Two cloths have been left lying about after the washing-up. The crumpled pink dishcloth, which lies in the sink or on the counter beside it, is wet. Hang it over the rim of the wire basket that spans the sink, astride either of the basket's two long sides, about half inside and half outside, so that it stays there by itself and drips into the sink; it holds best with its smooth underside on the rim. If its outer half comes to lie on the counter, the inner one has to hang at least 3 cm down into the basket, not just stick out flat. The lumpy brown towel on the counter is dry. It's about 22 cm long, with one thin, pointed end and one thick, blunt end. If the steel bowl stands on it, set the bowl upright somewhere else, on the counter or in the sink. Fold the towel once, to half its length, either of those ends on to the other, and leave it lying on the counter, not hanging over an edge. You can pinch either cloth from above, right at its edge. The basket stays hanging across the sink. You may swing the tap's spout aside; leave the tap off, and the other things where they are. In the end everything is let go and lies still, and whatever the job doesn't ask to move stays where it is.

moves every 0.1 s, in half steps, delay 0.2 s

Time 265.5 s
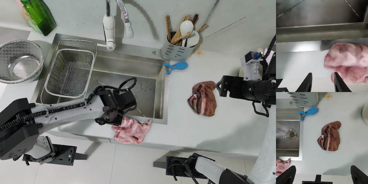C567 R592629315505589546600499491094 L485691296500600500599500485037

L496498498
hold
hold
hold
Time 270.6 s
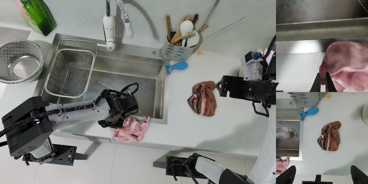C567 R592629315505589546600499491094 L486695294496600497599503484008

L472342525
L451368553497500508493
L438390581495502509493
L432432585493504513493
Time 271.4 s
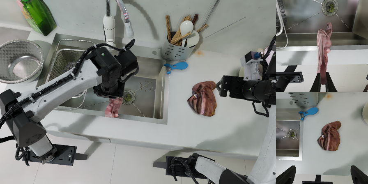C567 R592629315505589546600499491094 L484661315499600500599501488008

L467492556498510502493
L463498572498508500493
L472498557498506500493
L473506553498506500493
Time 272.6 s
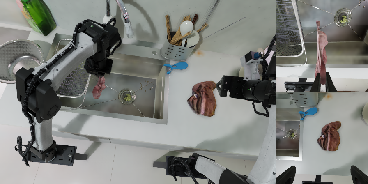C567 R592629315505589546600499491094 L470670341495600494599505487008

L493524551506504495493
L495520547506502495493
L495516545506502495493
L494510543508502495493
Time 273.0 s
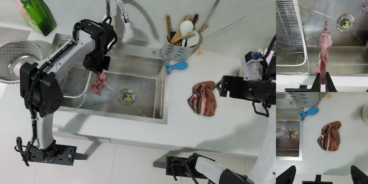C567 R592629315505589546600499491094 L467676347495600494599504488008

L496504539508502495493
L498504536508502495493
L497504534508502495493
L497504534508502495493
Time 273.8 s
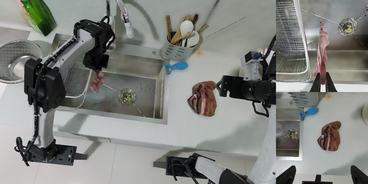C567 R592629315505589546600499491094 L465681353495600494599504488009

L502492518506502495493
L502492518506502495493
L502492518506502495493
L502494516506502495493
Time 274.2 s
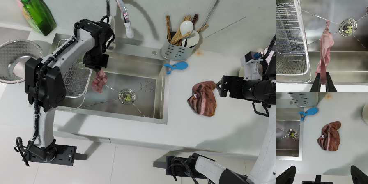C567 R592629315505589546600499491094 L465682354495600495599504488008

L501496512
L503500506
hold
hold
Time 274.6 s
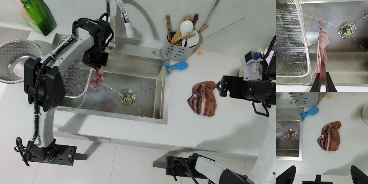C567 R592629315505589546600499491094 L465681356497600497599503488008

hold
hold
hold
hold
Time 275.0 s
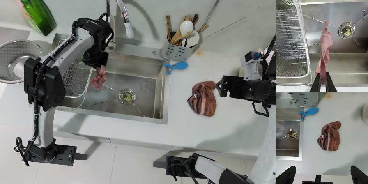C567 R592629315505589546600499491094 L465681356497600498599503487008

hold
hold
hold
hold
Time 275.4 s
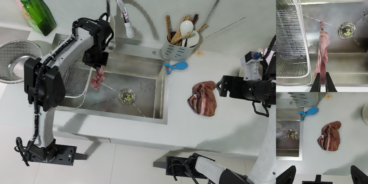C567 R592629315505589546600499491094 L465681356497600498599503487008

hold
hold
hold
hold
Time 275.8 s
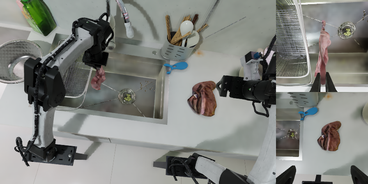C567 R592629315505589546600499491094 L465681356497600498599503487008

hold
hold
hold
hold
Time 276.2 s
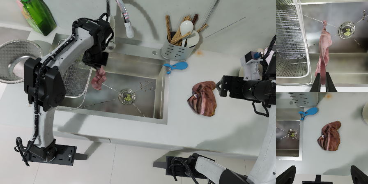C567 R592629315505589546600499491094 L465681356497600498599503487008

hold
hold
hold
hold
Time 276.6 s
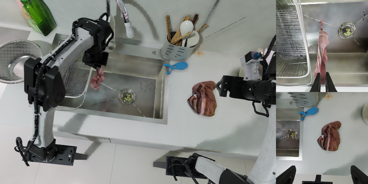C567 R592629315505589546600499491094 L465681356497600498599503487008

hold
hold
hold
hold
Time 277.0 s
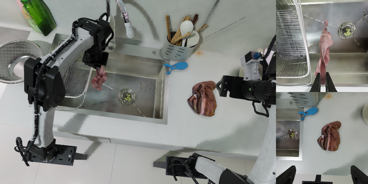C567 R592629315505589546600499491094 L465681356497600498599503487008

hold
hold
hold
hold
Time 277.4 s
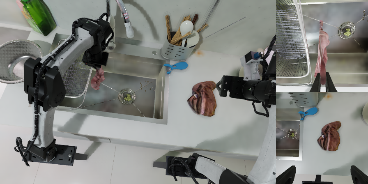C567 R592629315505589546600499491094 L465681356497600498599503487008

hold
hold
hold
hold
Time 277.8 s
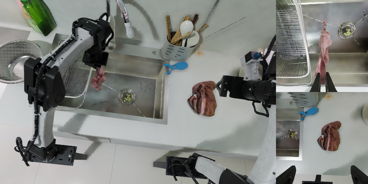C567 R592629315505589546600499491094 L465681356497600498599503487008

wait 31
L470504501
L440508502
L428510501
L416504505501500492493
L417492513506502481493
L439482510508504479493
L441490514509506471493
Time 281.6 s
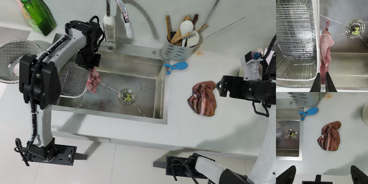C567 R592629315505589546600499491094 L454687356496600492599503490008

L443502514506508465493
L457500508507508469493
L459512512506508465493
L467526513506508461493
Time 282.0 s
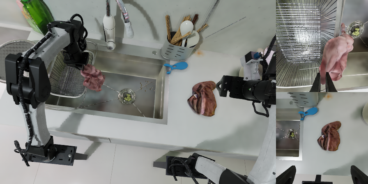C567 R592629315505589546600499491094 L443690359509599492599491492008

L477544512503508455493
L479556512501508454493
L494552505498508464493
L508550499499508466493
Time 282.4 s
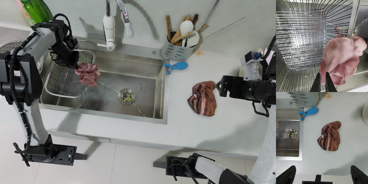C567 R592629315505589546600499491094 L436694362525597494596474492008

L514540499499508468493
L512538501499506468493
L506534497497504474493
L506526497500502478493
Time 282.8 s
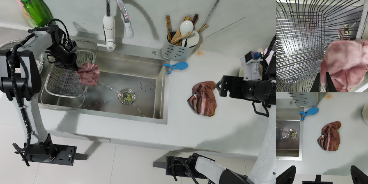C567 R592629315505589546600499491094 L435701363539592492591461490008

L506516499502502480493
L508516499500502482493
L508522497498502482493
L508524497498502482493
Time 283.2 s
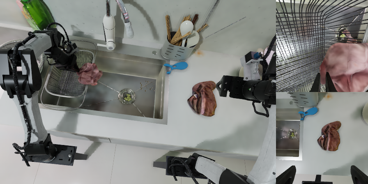C567 R592629315505589546600499491094 L436705364546589492588454490008

L506520499500500482493
L504510502500500484493
L502504500501500488493
L502502500501500490493
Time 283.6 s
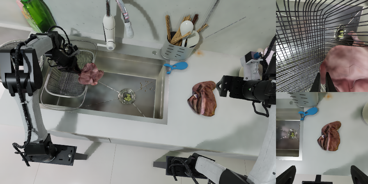C567 R592629315505589546600499491094 L437709364550586490585449490008

L500498500501500492493
L500498500501500492493
L500498500501500492493
L500498500501500494493
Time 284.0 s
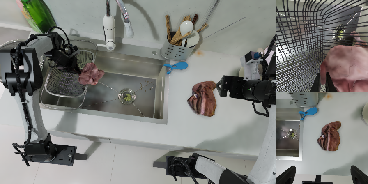C567 R592629315505589546600499491094 L437709364552585490584447490008

hold
hold
hold
hold
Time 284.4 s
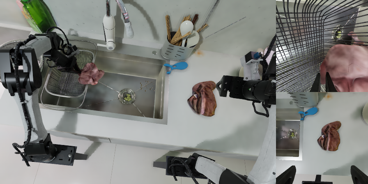C567 R592629315505589546600499491094 L437709364554584491583445490008

hold
hold
hold
L500502498500500500517
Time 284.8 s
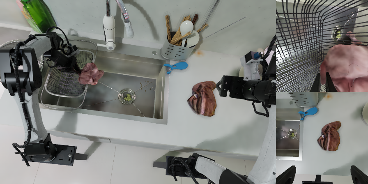C567 R592629315505589546600499491094 L437709364554583491583445490008

L500502498500500500517
L500502498498500500513
L500502496
L502502496
L500500496
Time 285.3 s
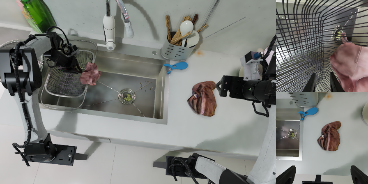C567 R592629315505589546600499491094 L437709364554583491583445489024

L486478497499500510500
L470456499500500520500
L463434494503500532500
L461414490506500544500
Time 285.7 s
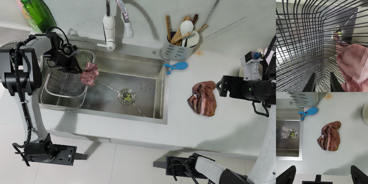C567 R592629315505589546600499491094 L437709364554584491583445490024

L464394484509498551500
L471386477510498555500
L484386461511496553500
L493392448513494551500
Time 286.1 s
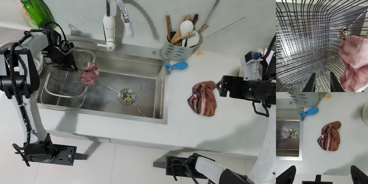C567 R592629315505589546600499491094 L432701364540591493591459488024

L496388438519490546500
L494378442529488543500
L495372446534486541500
L495372452540486540500
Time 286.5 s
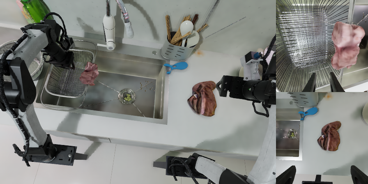C567 R592629315505589546600499491094 L433686357522598501597478486024

L491410469529488531500
L486448483519488524500
L481480494508488517500
L481490494505490514500
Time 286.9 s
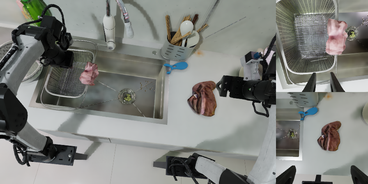C567 R592629315505589546600499491094 L435670351510598517599492485024

L485490493505492512500
L487488495505494512500
L492484499507496509500
L496482498507498505500
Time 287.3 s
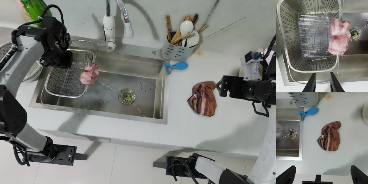C567 R592629315505589546600499491094 L433670350506598517599496488024

L498484498506498503500
L500490500
hold
hold
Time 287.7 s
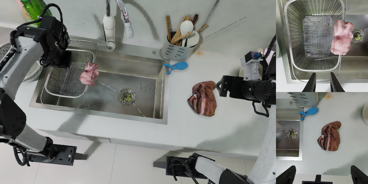C567 R592629315505589546600499491094 L432668350503598520599500490024

hold
hold
R512520515496484496493
R521540530489470493493
R531560543485456489490
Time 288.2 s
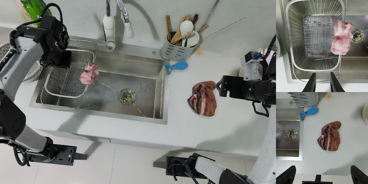C567 R592629315505589546600499492093 L432668350502598521600500490024

R533568551485448489493
R533566551487444489490
R531562551489440489493
R531562551489440489490
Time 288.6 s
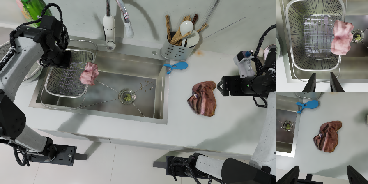C567 R596637320501593537599495510080 L432668350502598521600500490024

R531558551489440489493
R534552553491440489489
R536546555493440489492
R537548550493440489490
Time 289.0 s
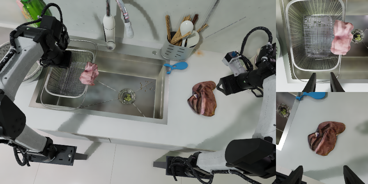C567 R600648326497596528594493534069 L432668350502598521600500490024

R539552548489442489493
R541556544487442487490
R542558542484442486493
R544560536484444486489
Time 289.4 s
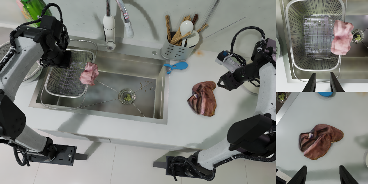C567 R606658336494598521578492562054 L432668350502598521600500490024

R544560534482444484492
R543562530480444484490
R541562528476442486493
R536568522474444487491
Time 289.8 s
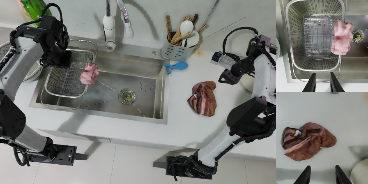C567 R612667345496599515559490580041 L432668350502598521600500490024

R532572515473450489494
R520556496475462492500
R513550493479476496500
R509544489484484500500
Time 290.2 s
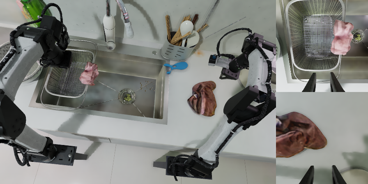C567 R619678353500600509538491592031 L432668350502598521600500490024

R509542493486490499500
R510544497488494499500
R510540501490496499500
R510534501492496499500
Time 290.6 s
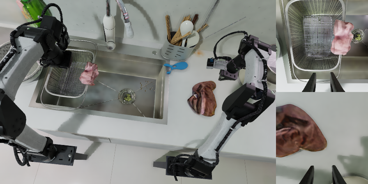C567 R621683354500600505531495595031 L432668350502598520600500490024

R510530501494496499500
R510528499494496499500
R510528499492498499500
R508534499492498499500
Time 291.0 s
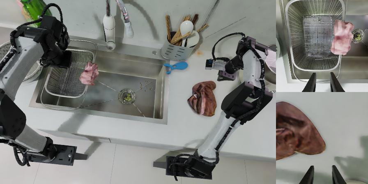C567 R621687355500600505530496595031 L432668350502598520600500490024

R508530495492498501500
R505524491492498501500
R503518490490498501500
R503518488490498501500
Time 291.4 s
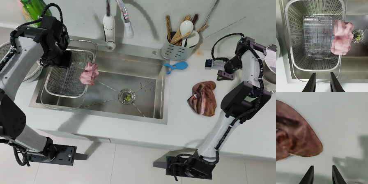C567 R622689356501600505530495595031 L432668350502598520600500490024

R503518488490498501500
R500518484490498501500
R501514486490498501500
R501508486492498501500
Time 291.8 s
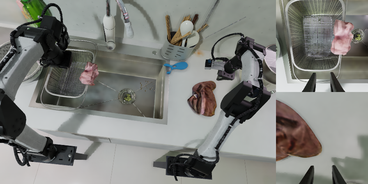C567 R622690357501600505529495595031 L432668350502598520600500490024

R501504488494500501500
R499500490
R499498492
R499498494
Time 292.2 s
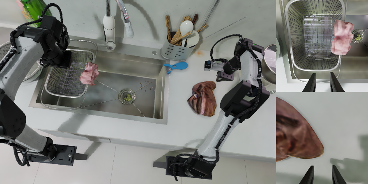C567 R622691356501600502528498596031 L432668350502598520600500490024

R500498496
hold
hold
hold
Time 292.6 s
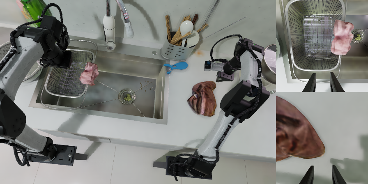C567 R622691355501600501528498596031 L432668350502598520600500490024

R504516498500504500500
R506530497
R508534499500506500500
R511530511506506497500
R512526517508506495500
R510528515508506497500
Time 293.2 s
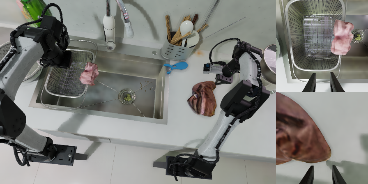C567 R622695353499600498529502596031 L432668350502598520600500490024

R508522515508506497500
R508520517508504497500
R508520517508504497500
R508524515508504497500
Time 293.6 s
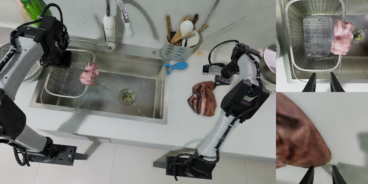C567 R623698353499600498530502596031 L432668350502598520600500490024

R506528516508504497500
R506524516508504497500
R506518516506504497500
R506518516506504497500
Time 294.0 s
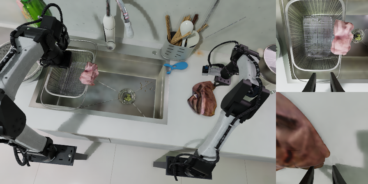C567 R623700353499600498530502595031 L432668350502598520600500490024

R506518516506504497500
R506518516506504497500
R506518516506504497500
R506518516506504497500
R506518516506504497500
R503500510506504497500
R502484502506504497500
R497482512506504497500
R492482523506504497500
R492484525506504497500
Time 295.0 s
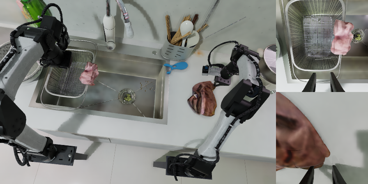C567 R623700353500600498530502595031 L432668350502598520600500490024

R492494523506504497500
R493510513
R493520509
R491524509
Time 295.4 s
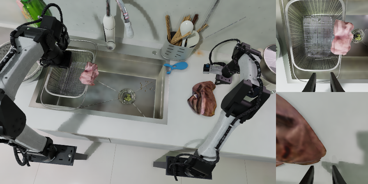C567 R624697354501600501530499595031 L432668350502598520600500490024

R491530511
R493532513
R494528517
R496524517
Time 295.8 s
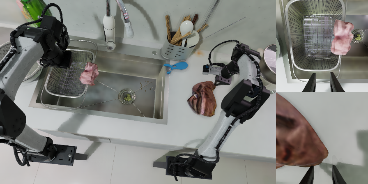C567 R623699353500600500531500595031 L432668350502598520600500490024

R493520515
R493520515
R493520515
R493520515
R493518515
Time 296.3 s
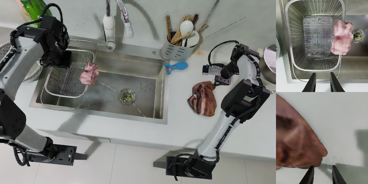C567 R623700354500600500531500595031 L432668350502598520600500490024

R493518515
R493518515
R493518515
R493516511
